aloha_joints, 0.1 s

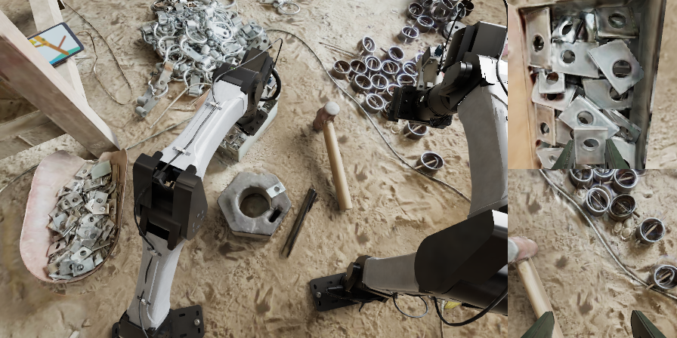R joints -28 89 83 -58 -3 -6, 330 -398 191, 42 -17 -89, -37 -93 0, 63. L joints -35 138 131 -67 -10 14, 453 -49 72, 31 -1 -95, -70 -68 -22, 27. Camera 45 4 682, 40 -8 -91, -19 -98 0
[-0.605, 2.412, 2.283, -1.174, -0.171, 0.248, 0.29, -0.493, 1.546, 1.457, -1.016, -0.049, -0.104, 0.69]

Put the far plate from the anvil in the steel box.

[-0.604, 2.393, 2.276, -1.169, -0.158, 0.255, 0.23, -0.493, 1.546, 1.457, -1.016, -0.049, -0.104, 0.70]
